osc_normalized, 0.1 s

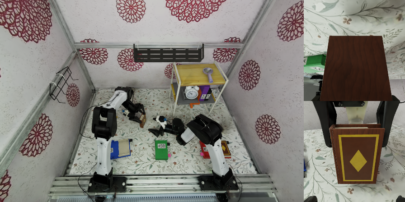R 343 52 69, 36 92 -13, 93 -36 -1, 89. L 371 122 114, -23 -60 -77, 93 -36 0, 65. Camera -122 64 880, 64 -1 -77, -2 -100 0

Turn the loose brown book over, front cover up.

[0.000, 0.000, 0.000, 0.000, 0.000, 0.000, -0.93, 0.000, 0.000, 0.000, 0.000, 0.000, 0.000, -0.18]
